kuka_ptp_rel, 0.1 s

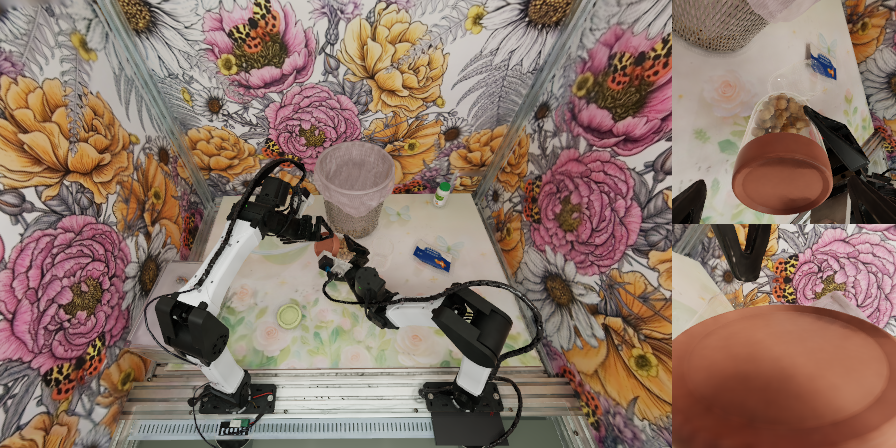R joints 51 104 46 56 26 -45, 365 27 192, 91 42 -3, 31 -62 72, 84. L joints -19 98 100 -61 31 -13, 360 88 265, 25 -64 -73, -34 -76 55, 95. Camera -109 30 909, 62 1 -78, -1 -100 -1

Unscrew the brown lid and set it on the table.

R: PTP_REL {A1 -0.03, A2 0.08, A3 0.40, A4 -0.09, A5 -0.03, A6 -0.13}
R: GRIP(67.6)
L: PTP_REL {A1 -0.88, A2 -1.02, A3 -2.89, A4 2.44, A5 -0.72, A6 -1.16}
L: GRIP(95.4)
